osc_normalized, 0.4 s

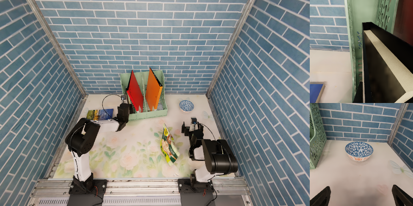R 359 -325 108, 97 -9 -21, -7 -99 11, 91. L 513 136 140, 96 8 -28, 9 -100 2, 2. Camera -119 -56 899, 64 -2 -77, -1 -100 2

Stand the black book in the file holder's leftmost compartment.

[0.000, 0.000, 0.000, 0.000, 0.000, 0.000, -1.00, 0.000, -0.003, 0.000, 0.000, 0.000, 0.000, 1.00]
